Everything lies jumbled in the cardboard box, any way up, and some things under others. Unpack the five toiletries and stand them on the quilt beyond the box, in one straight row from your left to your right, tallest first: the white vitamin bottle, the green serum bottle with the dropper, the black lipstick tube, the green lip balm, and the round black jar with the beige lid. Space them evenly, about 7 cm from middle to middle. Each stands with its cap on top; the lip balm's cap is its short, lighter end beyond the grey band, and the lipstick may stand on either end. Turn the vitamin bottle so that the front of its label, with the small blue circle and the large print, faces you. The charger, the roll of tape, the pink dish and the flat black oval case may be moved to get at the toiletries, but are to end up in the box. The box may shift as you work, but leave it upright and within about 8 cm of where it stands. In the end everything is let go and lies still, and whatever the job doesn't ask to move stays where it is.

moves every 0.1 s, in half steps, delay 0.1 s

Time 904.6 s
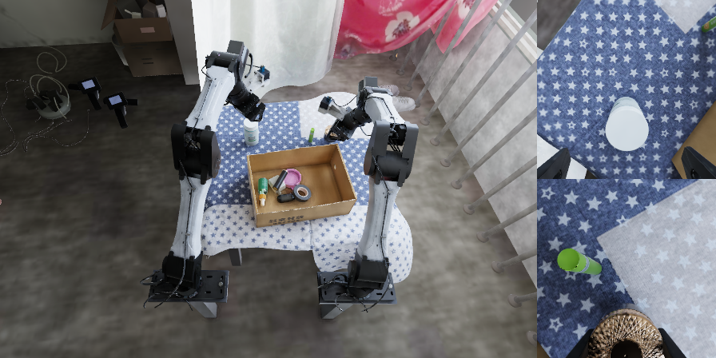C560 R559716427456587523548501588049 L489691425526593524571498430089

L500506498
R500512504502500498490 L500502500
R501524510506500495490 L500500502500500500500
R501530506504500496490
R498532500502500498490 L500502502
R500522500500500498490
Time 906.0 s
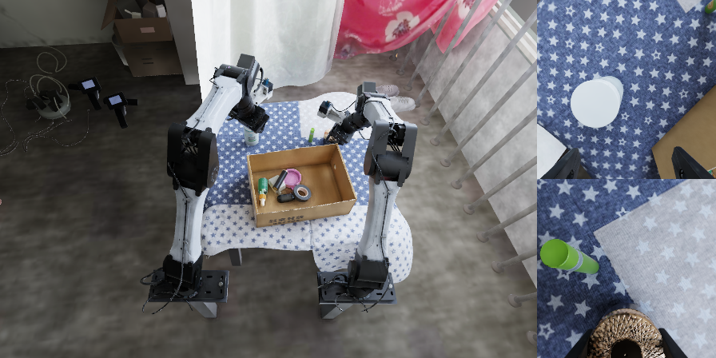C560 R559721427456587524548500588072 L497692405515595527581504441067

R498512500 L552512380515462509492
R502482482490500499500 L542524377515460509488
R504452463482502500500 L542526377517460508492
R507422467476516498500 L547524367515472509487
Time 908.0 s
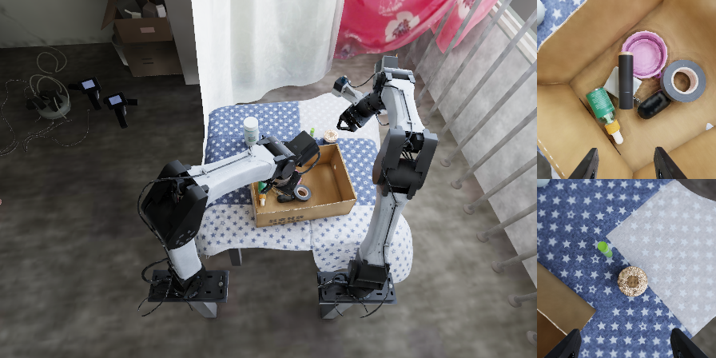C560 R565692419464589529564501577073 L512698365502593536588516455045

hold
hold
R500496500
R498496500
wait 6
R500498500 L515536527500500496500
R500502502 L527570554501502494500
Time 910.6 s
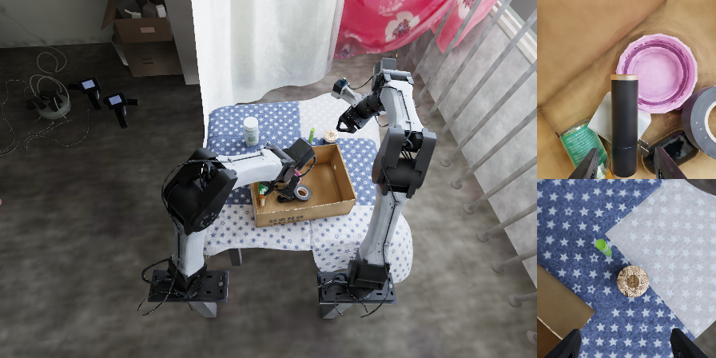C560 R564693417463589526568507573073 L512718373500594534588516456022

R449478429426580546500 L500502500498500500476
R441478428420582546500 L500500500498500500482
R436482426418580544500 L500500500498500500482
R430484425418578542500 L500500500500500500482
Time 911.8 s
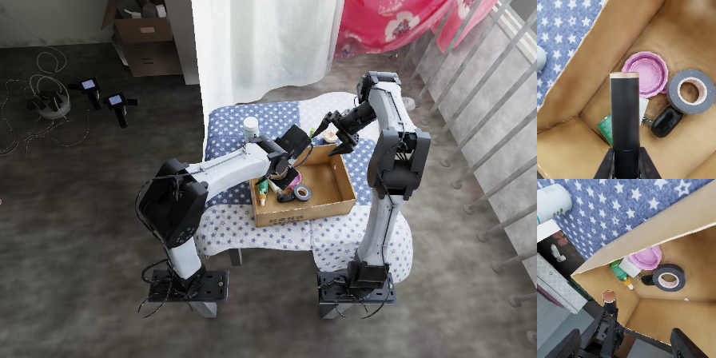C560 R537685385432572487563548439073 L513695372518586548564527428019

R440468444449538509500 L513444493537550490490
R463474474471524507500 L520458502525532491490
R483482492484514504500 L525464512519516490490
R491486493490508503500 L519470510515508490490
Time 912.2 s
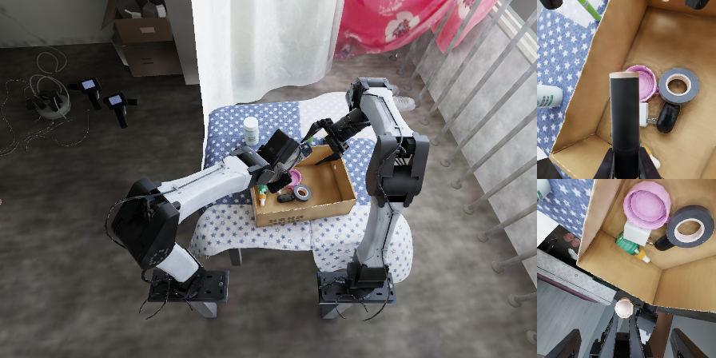C560 R532683381429569485554539425073 L513692371526582552552533421019

R493488493494506503500 L515474509511504489490
R493488493494504503500 L513476507511504489490
R493490493 L510478503509502491490
R495490494 L506482501507500493490
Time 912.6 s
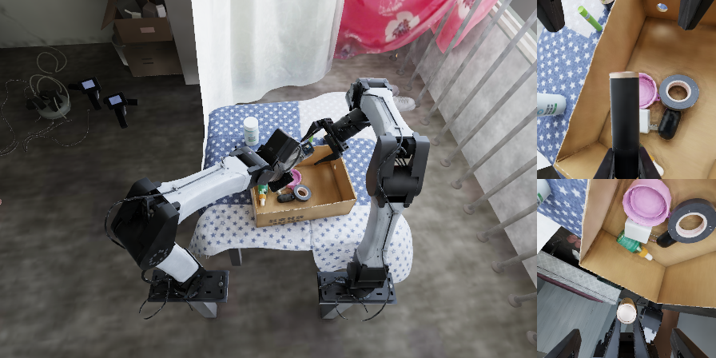C560 R531682381428568485551538423073 L514691372529579554551534421019

R497492494 L504486502
R497494494 L502494500
R498496496
L498504498
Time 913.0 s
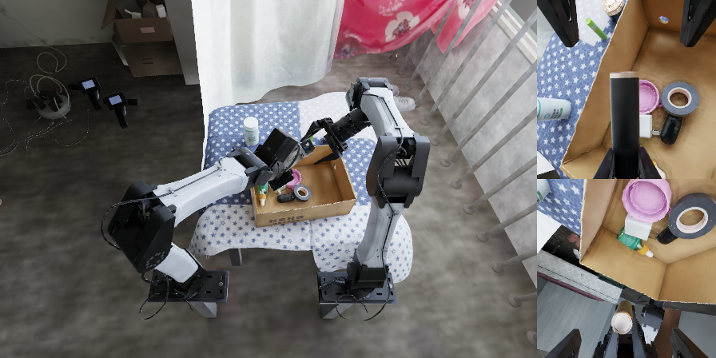C560 R531681380428567484551537422073 L515688372531577555552535422019

hold
hold
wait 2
R484508506504502496500
R467518509505504491500
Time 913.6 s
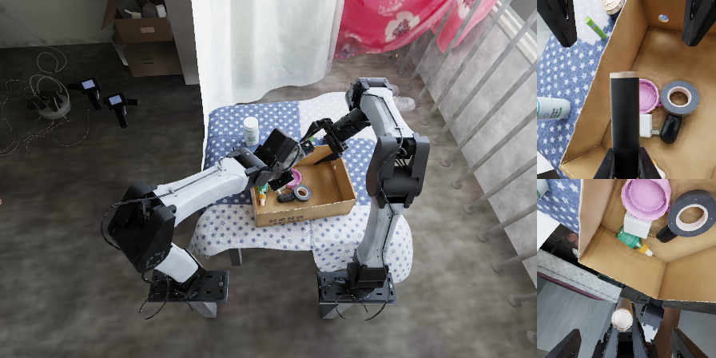C560 R529681380428567484551537423073 L515689372530578555552535422019

R456524504505502493500
R458530498504502496500
R473532493502502496500
R483528488500500496500
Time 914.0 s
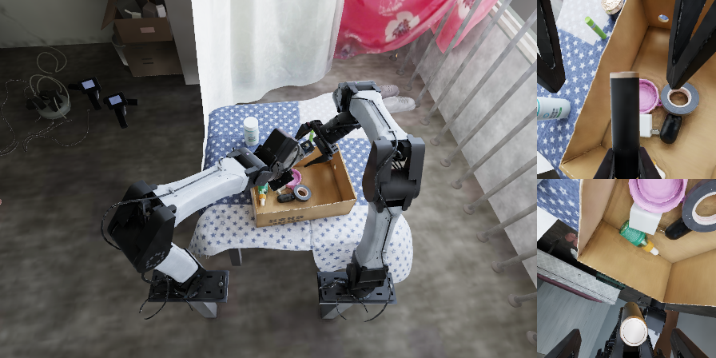C560 R523683378429568484553537423073 L515689372530578555552535422019

R491520493
R496514498
R502514504
R502514504
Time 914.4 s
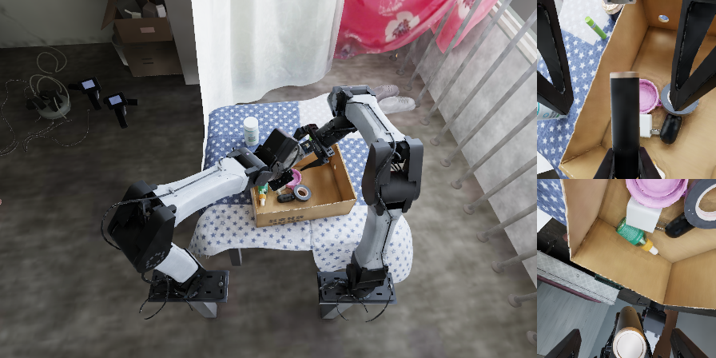C560 R521684376429568484553537424073 L515689372530578555552535422019

R504514502
R504514502
R504510502
R502506504
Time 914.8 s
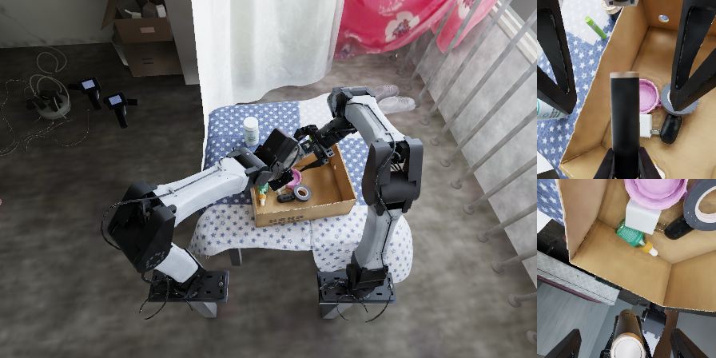C560 R521685376429569484553537423073 L515689372530578555552535422019

R502504502
R502504502
R502504500
hold
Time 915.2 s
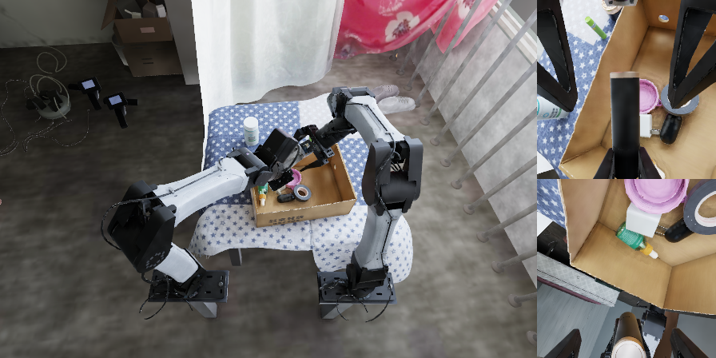C560 R521686377430569484553537424073 L515689372530578555552535422019

hold
hold
hold
R500500498498500500460
R500500498498500500460
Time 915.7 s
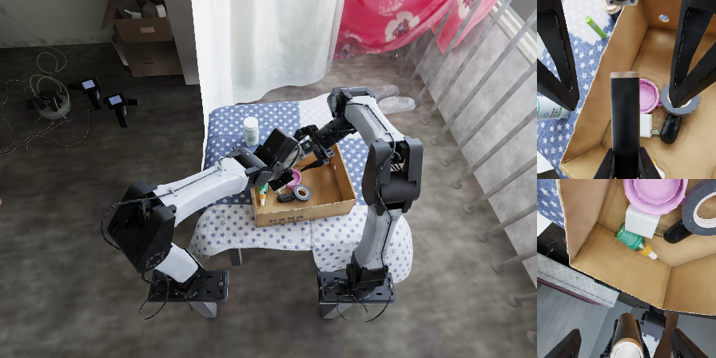C560 R521686377430570484553536424044 L515689372530578555552535422019

R500500498498500500460
R500500498498500500466
R500500498498500500476
R500500500498500502481
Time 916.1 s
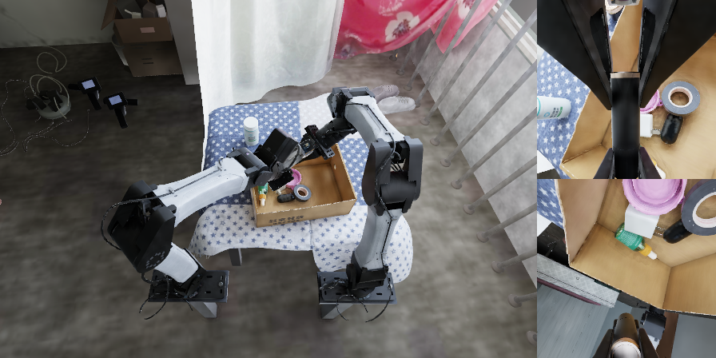C560 R521686377430570484553536424020 L515689372530578556553535423019

R500500500500500502481
R500500500498500502482
L500500500498502500525
L500500498498502500525
L502500498498502500521
L504498498
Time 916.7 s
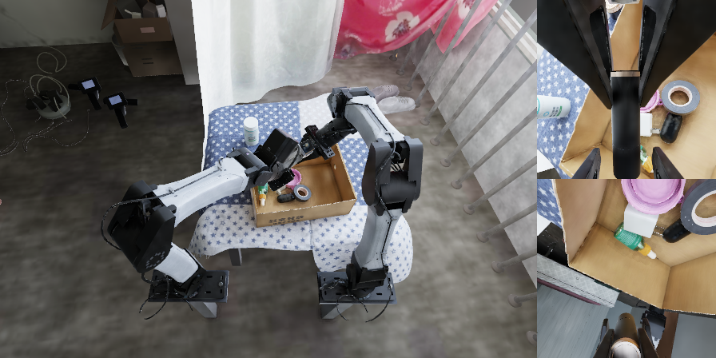C560 R522686376430570484553536423020 L514689372530578555552535422043

R512492517507494493490 L480486482494498503500
R525486534515488484490 L454472466489492507500
R529470565533482471490 L435456476486484503500
R529462586548476457490 L423442498485476495500
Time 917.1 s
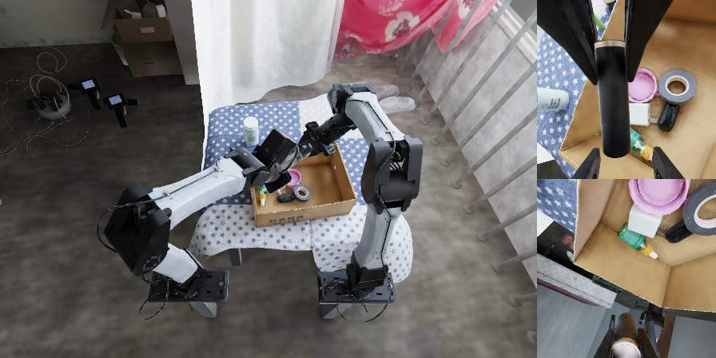C560 R523682381433573486558539428019 L510687368527581553553534422043

R522464600565466449490 L408444521483466492500
R515470611575456446490 L400454528479462492500
R506496622583446444490 L399450534485460489500
R506516638587442443490 L400442542493460489500
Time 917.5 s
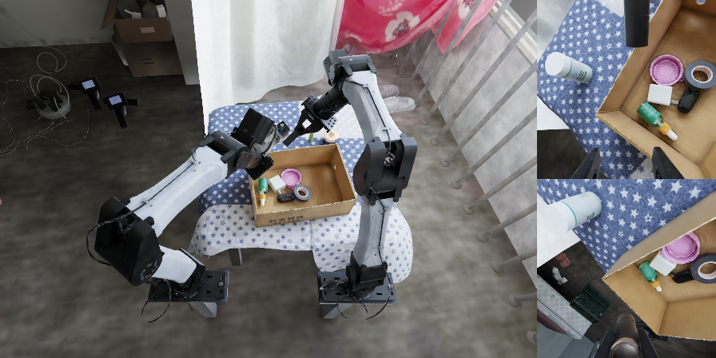C560 R523674397450587506577547457019 L494677375519583553569527433043

R507540650591440441490 L434460527495474490500
R505546668599438440490 L469478511495488494500
R505556668600440438490 L498496496496498496500
R505568666598446434490 L506500495
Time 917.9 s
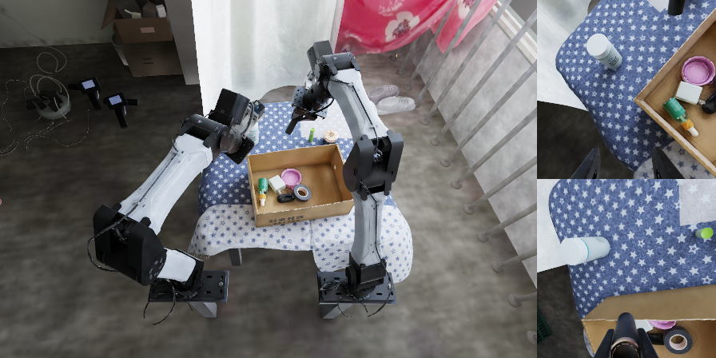C560 R523682414468591528594533501019 L485672378515583554577524441043

R505576646589458441490 L506498499
R503564632583466449490 L506496499
R502574580553480469490 L504496502
R502584536526492483490 L504496502
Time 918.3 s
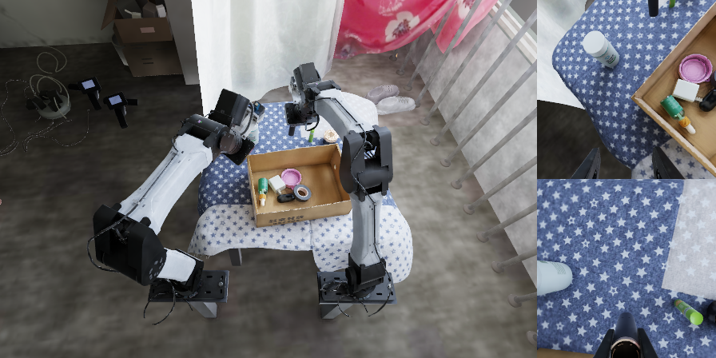C560 R525702425481588544596507528019 L485672378515583553578523441043

R498550524515500492490 L504496502
R497518526516502496490
R494494537518502498490
R495492533518502498490
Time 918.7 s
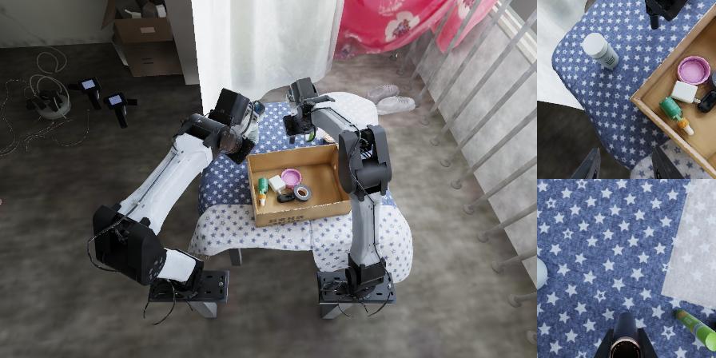C560 R525709424482588545595505529019 L485671378516583554578523441043

R497494528514502497490
R496496524514502497490
R498496522512502497490
R498500516508502499490
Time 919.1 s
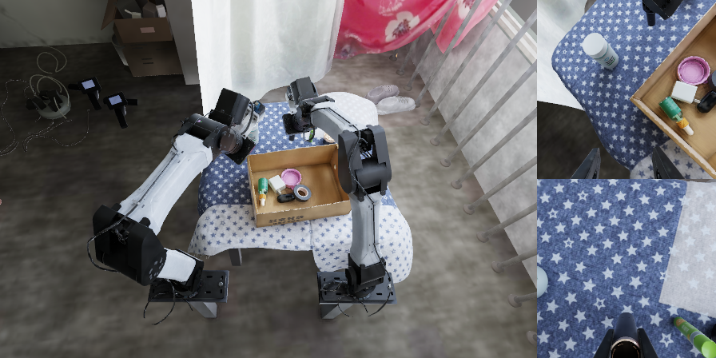C560 R524708426483586549596502529019 L485671378516583554578523441043

R501504510
R502506504
R502506498
R502504498
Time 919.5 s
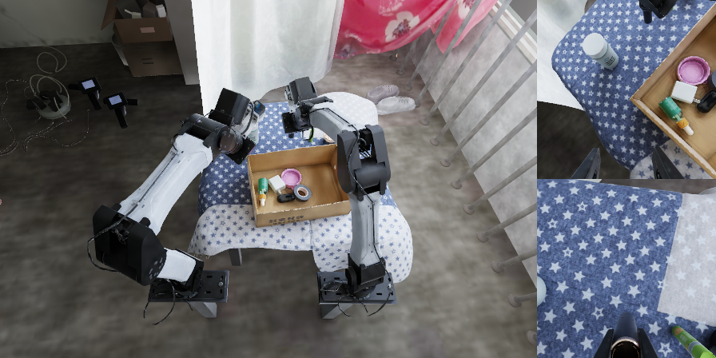C560 R524708428484585551596501529019 L485671378516583554578523441043

hold
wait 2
R498510504502500502490
R497520508504500502490
R496526504
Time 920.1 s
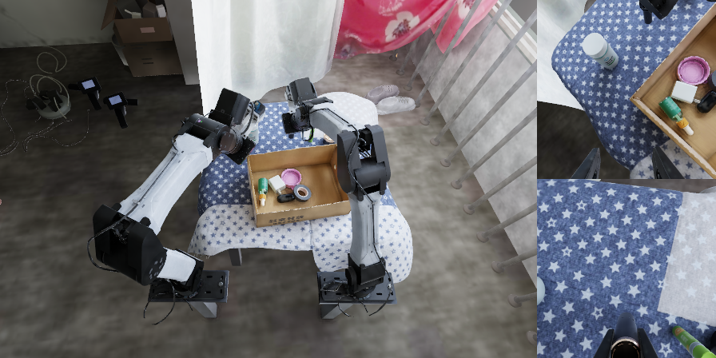C560 R524710428483584551596501529019 L485672378516583554578523441043

R498528500500500500490
R500516498
R498506500500500500490
R498504502
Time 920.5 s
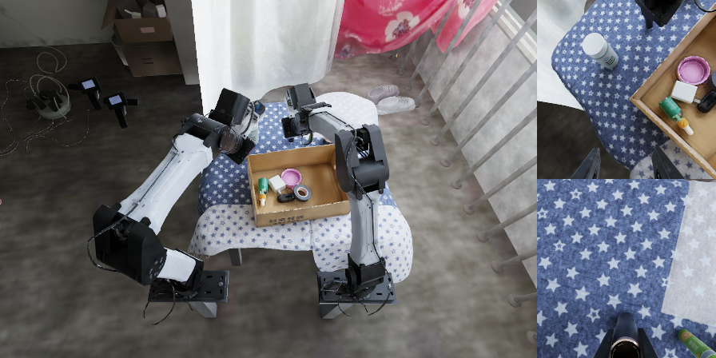C560 R525714427484585550596501529019 L485672378516583554578523441043

R498504502
R498504502
hold
R498502500500500500536
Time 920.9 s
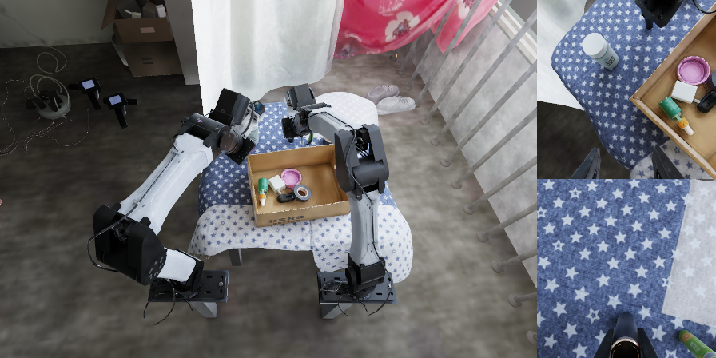C560 R524714427484585550596501529023 L485672378516583554578523441043

R498502500500500500536
R500502498500500500528
hold
hold
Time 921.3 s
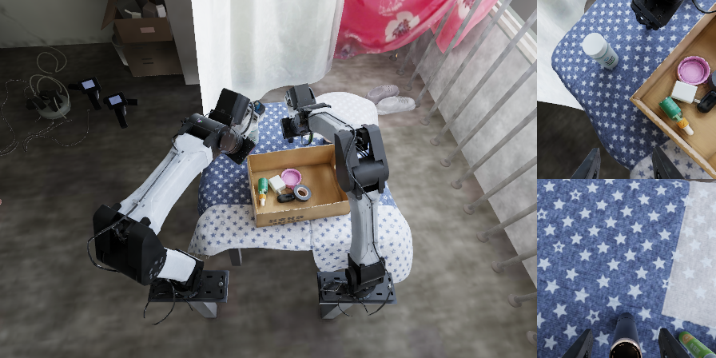C560 R524714427484585550596501529054 L485672378516583554578523441043

hold
R504476483494500499500
R509452467488500497500
R505420449488504503500
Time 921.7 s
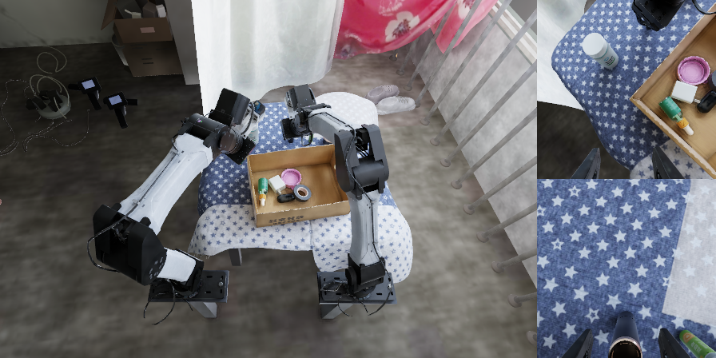C560 R525715424485588546596501529054 L485672378516583554578523441043

R496382444493508513500
R481360428501516528500
R469358411504522538500
R464392383496524545494
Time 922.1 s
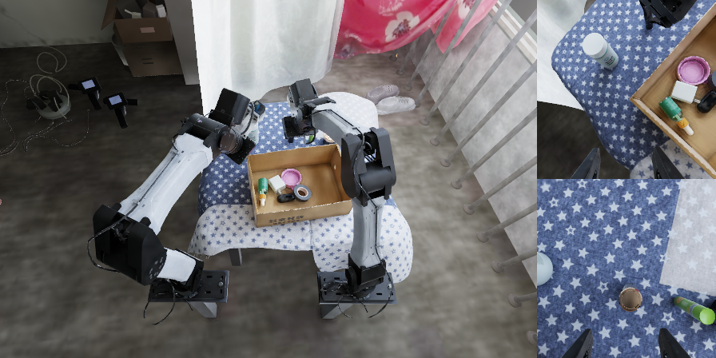C560 R523699414480586547597510522053 L485672378516583554578523441043

R461424367489524549494
R462454361485522550494
R462464361483522550500
R460474365483520550495
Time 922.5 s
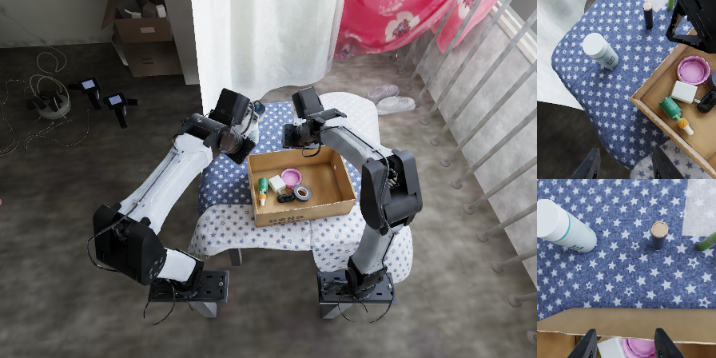C560 R520696394470585543595527512046 L485672378516583554578523441043

R459480369485518550500
R469502370484512542495
R477522372483504534500
R484510417488502525500
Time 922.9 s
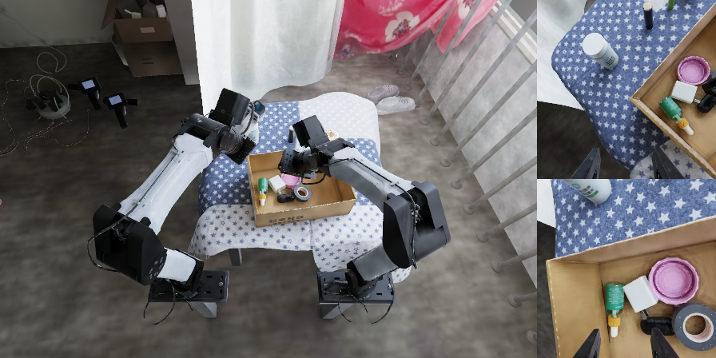C560 R516699371459584536590543503040 L485672378516583554578523441043

R486492463496502519500
R486474499504502516500
R488474503505502512500
R490476501503500510500
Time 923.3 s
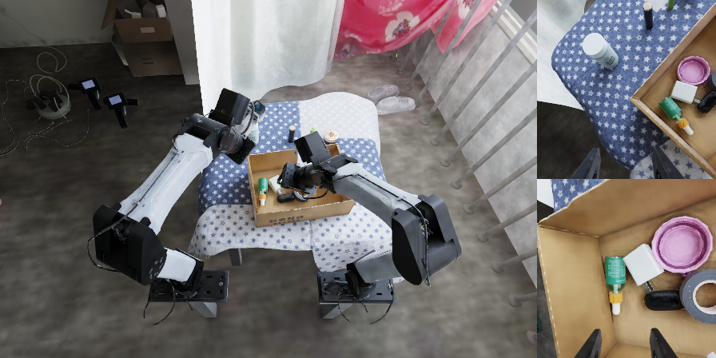C560 R515701367455583534588547500040 L485672378516583554578523441043

R494478499503500508500
R494480499503500508500
R496484498
R498492500
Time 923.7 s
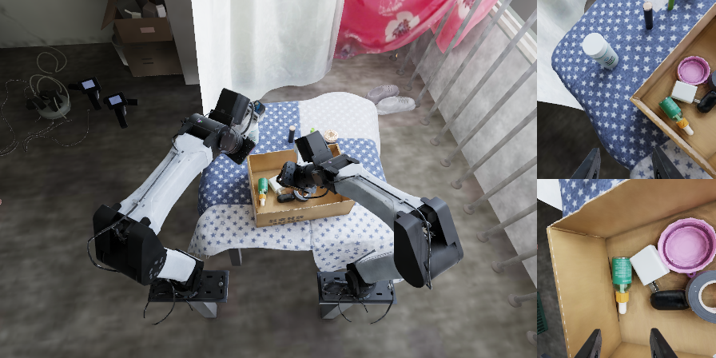C560 R514698366452581535586551501040 L485672378516583554578523441043

hold
hold
hold
R470522525509502505500
R439540550519504512500
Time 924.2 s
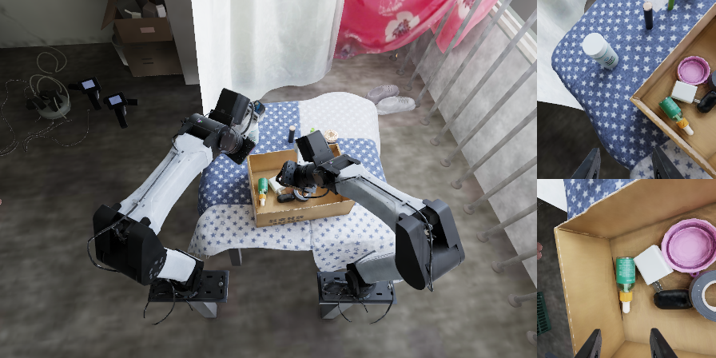C560 R512699367450579537585553502040 L485672378516583554578523441043

R425574550515502509500
R430592541510502503500
R447584533506504501500
R459574528504504500500
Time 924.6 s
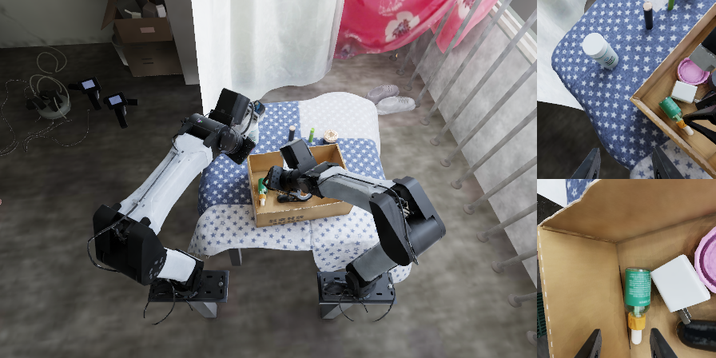C560 R502712370448578536584554504040 L485672378516583554578523441043

R472560521502504498500
R481552514499502494500
R493536507499502494500
R500526502499500492500
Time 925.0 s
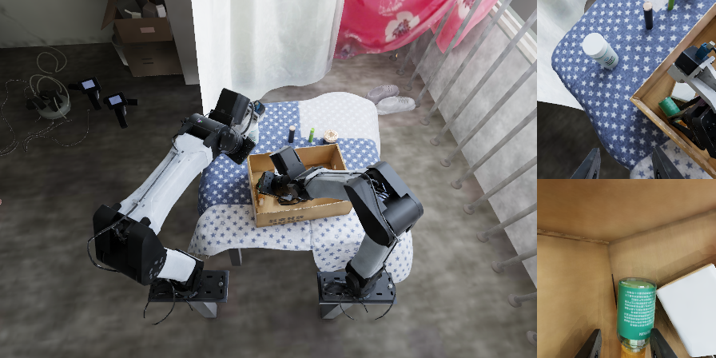C560 R499721371449579534584553502040 L485672378516583554578523441043

R500518504
R501516506
R501518506
R499516506
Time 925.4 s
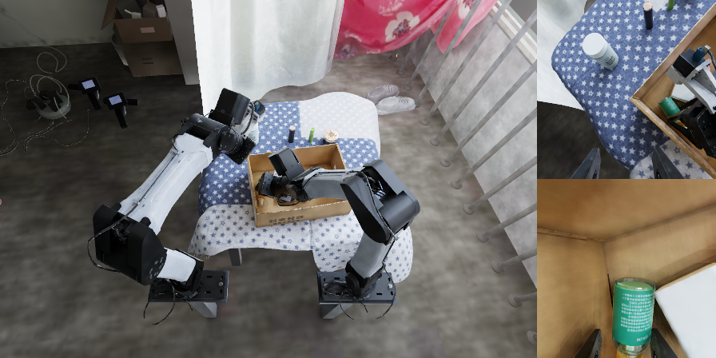C560 R499722371449579534585553502040 L485672378516583554578523441043

R499514506
R501514506
R501512506 L496498500
R503512506 L492498501498498500500
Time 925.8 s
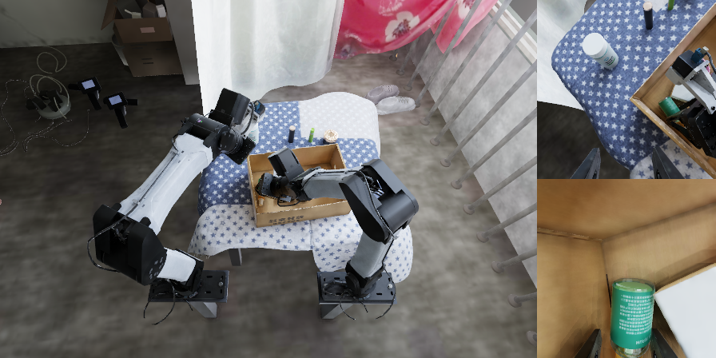C560 R499722371449579534585553502040 L485672378516583554578523441043

R503514506 L492496501
R502514504 L494498501
R502512504500502496460 L496502496
R500504504502500498460 L496504496
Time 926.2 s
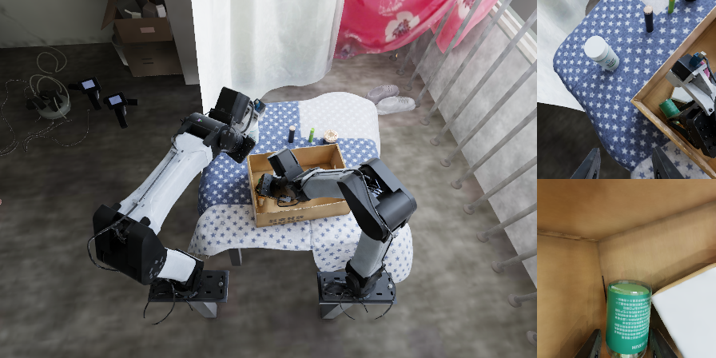C560 R499723371450580534585552502031 L486671379516582554578523442043

R500502504502500498470 L496504496
R500502504500500498471 L496504496
R509484491495500492471 L495504494
R518466478489500489490 L495504494
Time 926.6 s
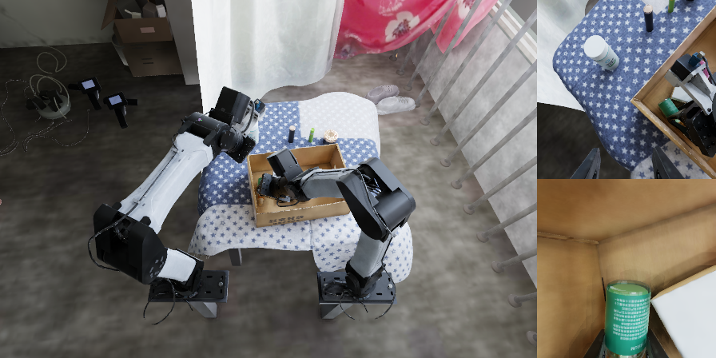C560 R499723372452581533586550501030 L485671378516583554578523441043

R521434474487500489490 L496502496
R519404472489498493490
R502402496502498504490
R487420513511498511490
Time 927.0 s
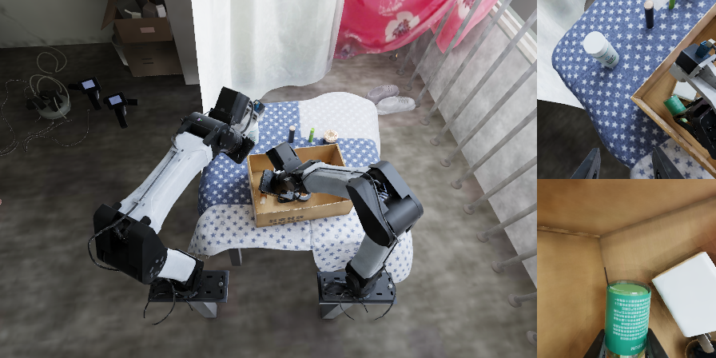C560 R500712371454583532587548500030 L485671378516583553578523442043

R491458509509498509490
R494476503505498506490
R496478502505498506490
R496478502505498506490
R496478502505498506490
R496478502505498506490
R496478502505500506490
R496480502505500506490
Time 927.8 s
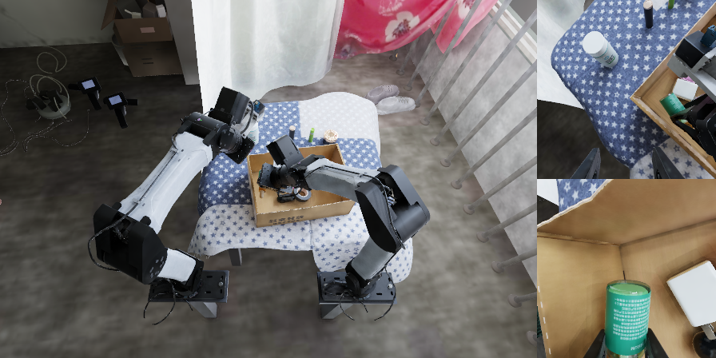C560 R499710372453582533587549501030 L485671378516583553578522441043

R496484502
R498492500
hold
hold
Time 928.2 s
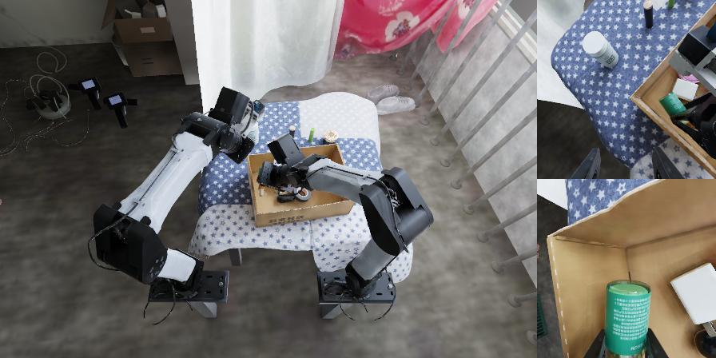C560 R499708372452581535586550502030 L485671378516583553578522441043

hold
R535470492487526509490 L520488520497464468505
R571440485474552517490 L540476542492428439505
R590408499471570529490 L558464561488404417508
R594400515469578535490 L569462569485396407505
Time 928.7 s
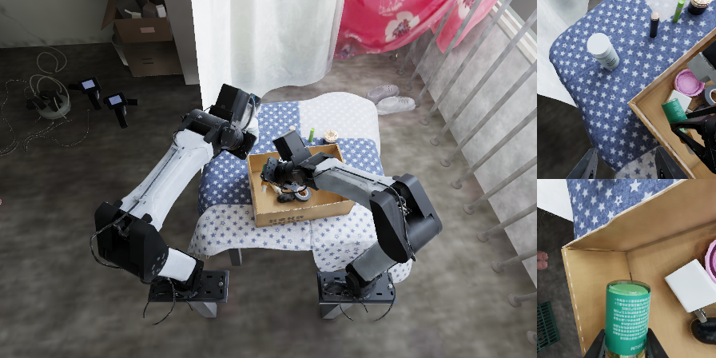C560 R506698373452577541580558486030 L488668382518581555592505462050

R579410546470580543490 L571464567482396403507
R563412572473582549490 L571466563480398399505
R552418597477582555490 L571466565478398398508
R544422614480582558490 L571466565474400396506
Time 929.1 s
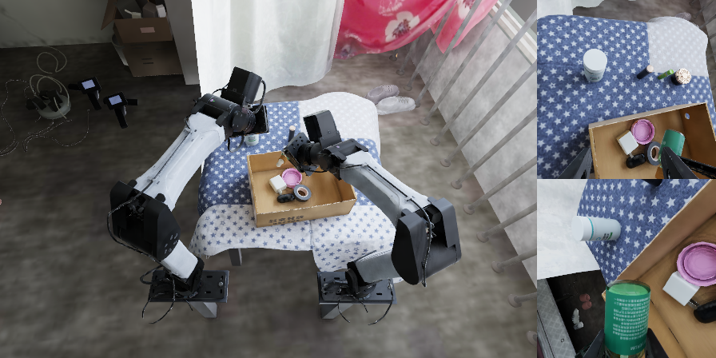C560 R519678387455568558547573450030 L499662394527575560588455517060

R533438629480578558490 L573466565472402396508
R528450638482576558490 L573466565469404395505
R520454639487564552490 L571468563468412401507
R517450635494554543490 L568470562468418405505
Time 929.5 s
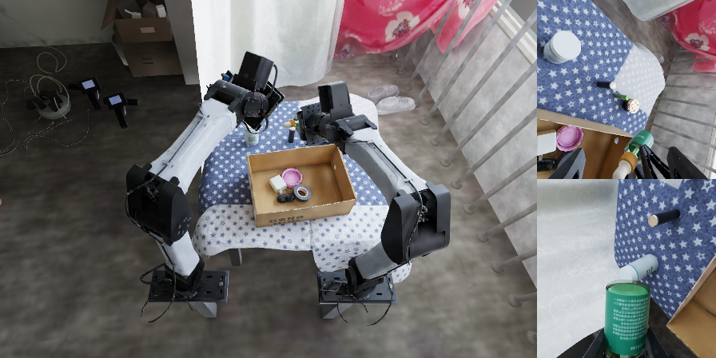C560 R523668408460561569507577436030 L509655404533569564541428556070

R514468595497536526490 L551484543477442432500
R509488553497522514490 L532498521484466457500
R506508520495512507490 L519506506490482479500
R505514514494508503490 L515506505495492490500
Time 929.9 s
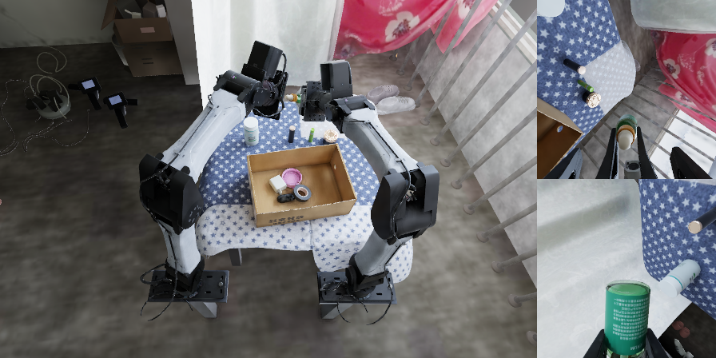C560 R524663416462557573494577436030 L512653408536566566515426566071

R505514514496508502490 L513506505497496494500
R505514514496506500490 L513508505
R503514512 L511508505
R503508510 L509508505
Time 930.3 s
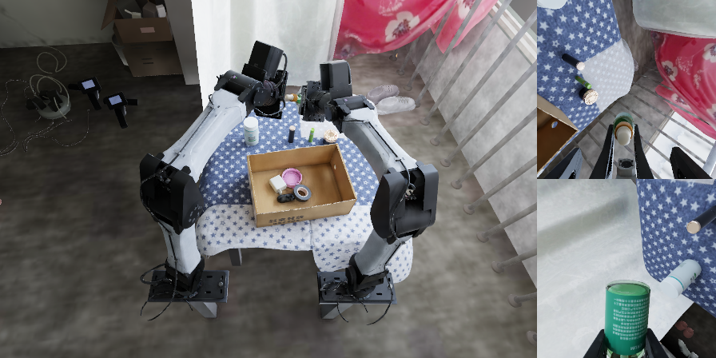C560 R524665417463558572492575435030 L513654408536566566511427567071

R502504504 L504504504
hold
hold
hold
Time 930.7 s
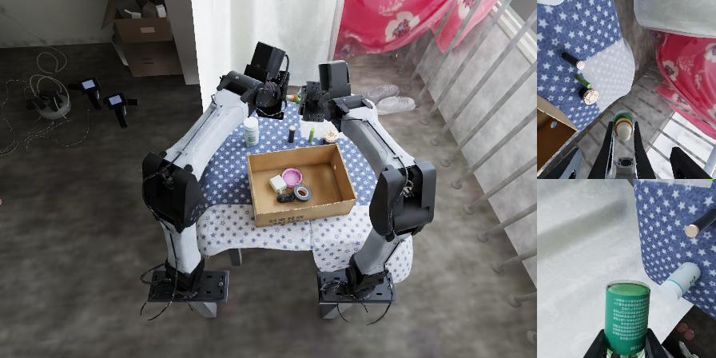C560 R524665417464559573491575435030 L514654409536566566511427567071

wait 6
L511512513502498502500
L525526528502494502500
L536536537
L538542542500496502500
L527538533
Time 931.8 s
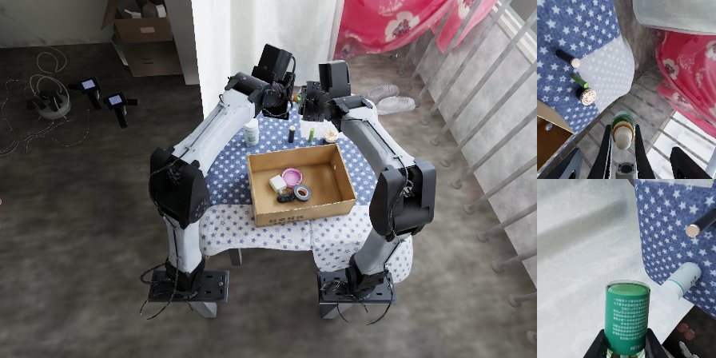C560 R524665417464559573491575435030 L520659412536567565513427567071

L519530526500496502500
L508516517
L503508512
L499504508
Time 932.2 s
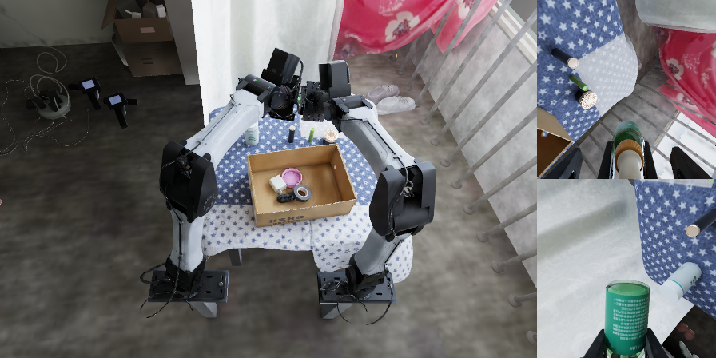C560 R524665417464559573491575435030 L522663415536567565513427568071

L497502506
L497502506
L496504504
L496504504
